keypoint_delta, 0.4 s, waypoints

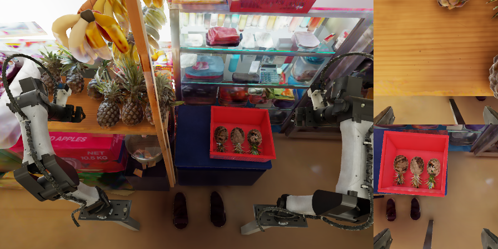R 440 616 424, 1 87 49, 100 -1 0, 93. L -475 677 484, 1 88 47, 100 1 -4, 93. Camera 1555, 0 84 55, 100 0 0

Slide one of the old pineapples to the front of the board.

L504506630530468520534475555
